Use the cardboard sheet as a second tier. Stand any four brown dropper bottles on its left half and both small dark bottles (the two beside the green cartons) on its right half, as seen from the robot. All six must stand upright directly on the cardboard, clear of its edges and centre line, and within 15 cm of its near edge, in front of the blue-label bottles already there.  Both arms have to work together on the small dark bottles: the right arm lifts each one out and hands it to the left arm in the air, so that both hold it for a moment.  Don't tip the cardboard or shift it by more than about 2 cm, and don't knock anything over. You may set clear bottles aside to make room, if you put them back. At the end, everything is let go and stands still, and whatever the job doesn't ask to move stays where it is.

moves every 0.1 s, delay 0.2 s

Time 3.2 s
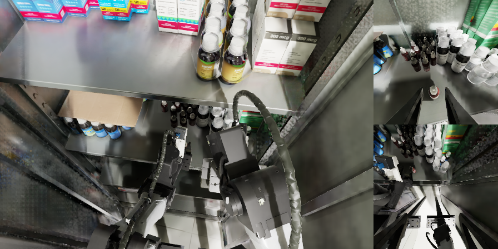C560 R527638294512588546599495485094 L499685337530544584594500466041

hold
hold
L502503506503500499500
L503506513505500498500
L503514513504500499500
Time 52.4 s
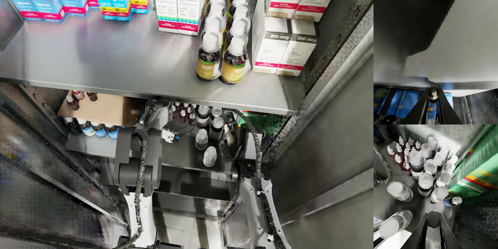C560 R539678338498565576594476523023 L462705359453587517472504404019

hold
L510492494500499500500
L519484488499498499500
L527479491502498495500
L534474498507498491500
L533470503513495484500
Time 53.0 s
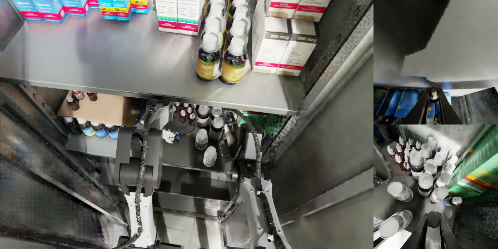C560 R539678338498565576594476523023 L463705357453587515473502404019

L530466506517493478500
L527464506520491473500
L526467503520491471500
L526470503519490470500
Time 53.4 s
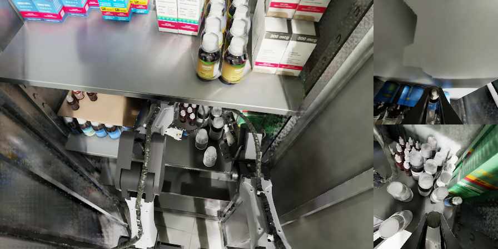C560 R539678338498565576594476523023 L471699358463590521477512404019

L525470506520489469500
L524468508520487468500
L523466508521487467500
L521462509521486467500
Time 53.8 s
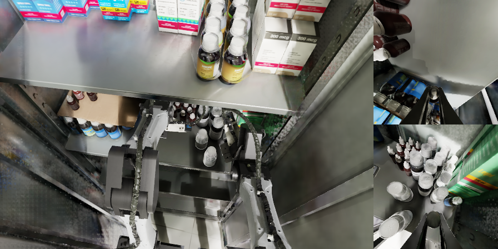C560 R539678338498565576594476523023 L476691357485593534494533406019

L519461510521486467500
L517459511521485467500
L515457511522485467500
L511455512522485467500
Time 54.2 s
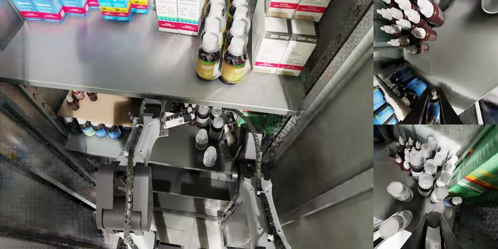C560 R539678338498565576594476523023 L478684357502588547520546413019

L508453512522485468500
L504451514523484469500
L500450513523483469500
R491488501502497504500 L494450513523482470500
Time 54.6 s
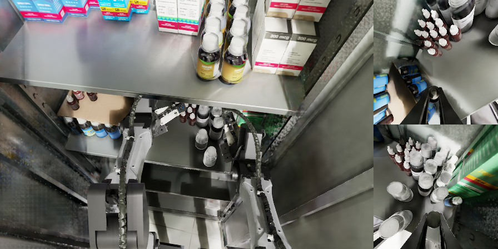C560 R539678338498565576594476523023 L477676358513578562547550427019

R482477502505493507500 L489449513523482471500
R468454503511486511500 L481451513523481473500
R457432505518481514500 L476453513522480474500
R448430500519475516500 L468458512521478476500
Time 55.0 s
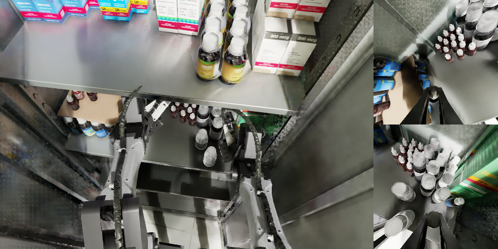C560 R536676339491564576594480527023 L471668360514564575572545448019

R443438494517471517500 L463461511520477478500
R444467484509468516500 L457466510518475480500
R446488478503466513500 L452468510517473482500
R453502477499466508500 L446473510515471484500
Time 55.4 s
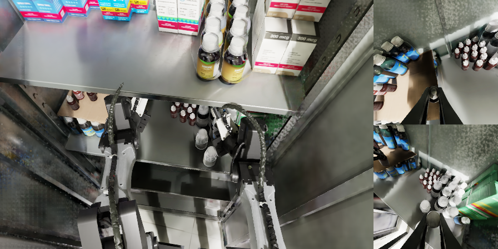C560 R521659338464548580588488547023 L458664362505554584591533474019

R458512477495465504500 L441479510512470485500
R468514485494469501500 L438485511510470485500
R475509491495473499500 L436485512509469486500
R482501495498480500500 L438483512509470487500
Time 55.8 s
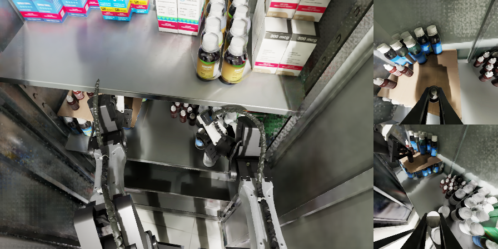C560 R510661333442548566573495568023 L442663363488551586598522500019

R485496496500484500500 L440483511509470487500
R490496495500489501500 L449485512509474488500
R492497494500493501500 L456487512509478490500
R494498494500495502500 L471494511507485493500
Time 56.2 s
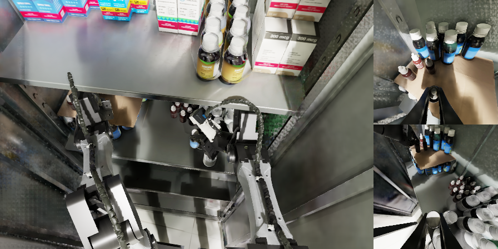C560 R506663334432551552559496581023 L421663366467552579594508535019

R495497495500496502500 L482498508506491496500
R495497495500496502500 L492496506506495498500
R496497495500496502500 L496491505506497500500
R496497496500497502500 L497486505507498501500
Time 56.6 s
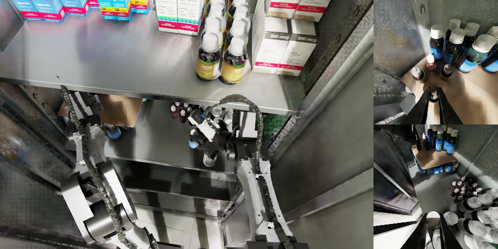C560 R505663333431552551558496582023 L414667368461554574589502546019

R497497498 L498485505507499501500
R499498500 L498485505507499501500
L498484505507499501500
L498485505506500502500
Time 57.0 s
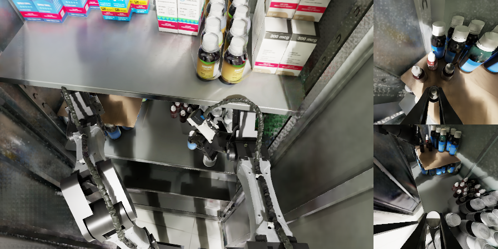C560 R504663332429551549556497583023 L413667368460554574588501547019

L499487504505500502500
L499489503504500502500
L500492502503500501500
L500494500
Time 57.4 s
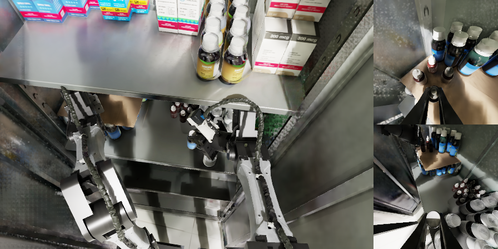C560 R504662332429550549555497583023 L413665369460551576588500547019

L500496499
L501497499
L501498499
L501497499
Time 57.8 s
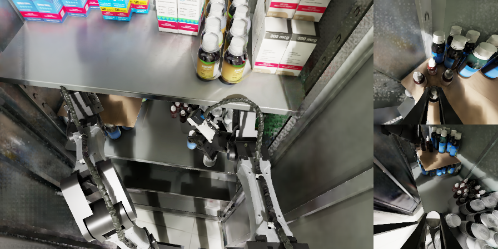C560 R504662332429550549555497583023 L413664369459550577588499547019

L501498499
L501498499
L501498499
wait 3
L500502500
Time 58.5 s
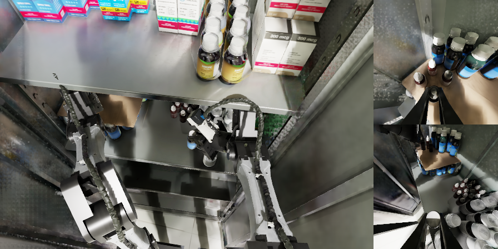C560 R504662332429550549555497583023 L413663369459549577588499547019

L500502500
L500505500
L500507501500500500500
L500511500
L500514500
L500514499
L500510500
L500508501
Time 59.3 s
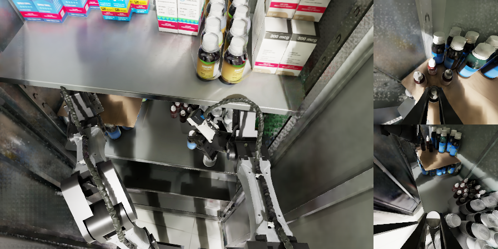C560 R504662332429550549555497583023 L413665369459549577588499547019

L500508501
L500509501
L500509500
L500509500498500499528
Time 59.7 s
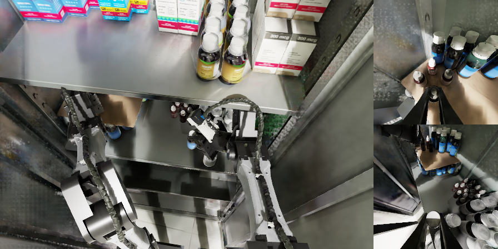C560 R504662332429550549555497583023 L413665369459548578588499547019

L500508501498500499528
L500507501498500499517
L500506501
L500506501
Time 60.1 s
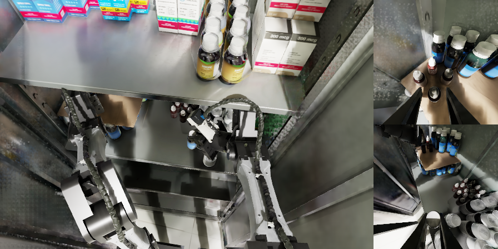C560 R504662332429550549555497583023 L413665369459548577588499547045

L500505501
L500503500
hold
hold
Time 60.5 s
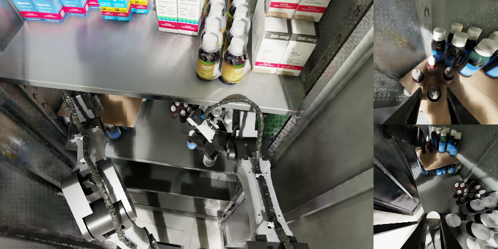C560 R504662332429550549555497583023 L413667369459549577588499547045

hold
L505492496499503500500
L511483492498506500500
L520480483499512500500
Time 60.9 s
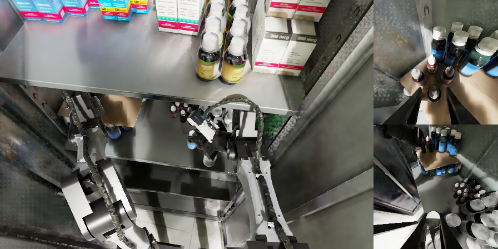C560 R504662332429550549555497583023 L413667368459550576588499547045

L527473475501518501500
L539475465503525501500
L549486458502530500500
L560497459501535498506
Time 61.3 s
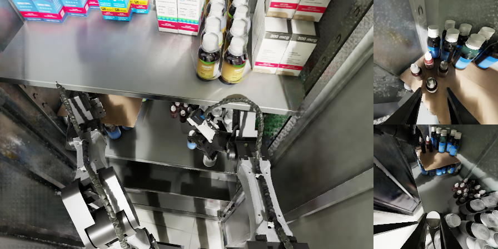C560 R504662332429550549555497583023 L418662362468551580593499537045

L566502462501538498506
L569502464503539498505
L570502464505539497500
L570502464507539497500
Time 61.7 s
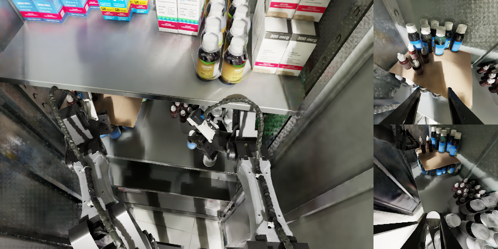C560 R504662332429550549555497583023 L434662351495551586600497507051

L569501464508539497500
L569501464509539497500
L570501464511539497500
L569501464512538496500
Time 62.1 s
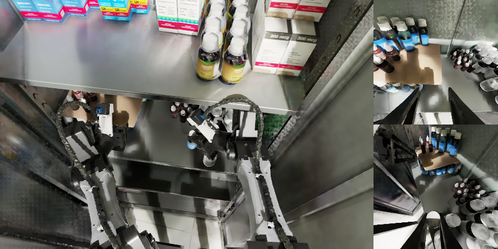C560 R504662332429550549555497583023 L449664342523547585597494477052

L568501464514538496500
L568499465515537495500
L566498466517537495500
L564497471518534496500
